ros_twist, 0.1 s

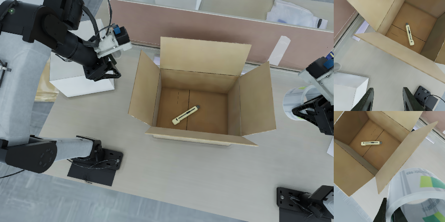R 193 -178 327, 27 38 -89, 70 -70 -9, 10. L 238 323 290, 26 -42 -87, -83 -55 2, 45. Camera -36 107 749, 35 8 -93, 21 -98 0

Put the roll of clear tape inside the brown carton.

right_twist: {linear: {x: 0.003, y: 0.146, z: 0.062}, angular: {x: 0.20, y: -0.11, z: 0.04}}
right_gripper: {position: 0.000}
left_twist: {linear: {x: 0.011, y: 0.037, z: -0.151}, angular: {x: -0.35, y: 0.03, z: 0.02}}
left_gripper: {position: 0.046}
